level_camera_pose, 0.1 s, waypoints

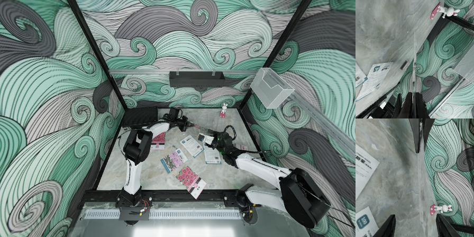R 209 650 407, -27 44 86, 30 -81 51, 51. L 110 649 482, 89 43 14, 31 -80 52, 3. Camera 795, 0 77 64, 100 0 0
R552663352473544586530419551051 L527662370589543514531420552003

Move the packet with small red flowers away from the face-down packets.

R551661353472543586530419550050 L528662370589544514531420552000
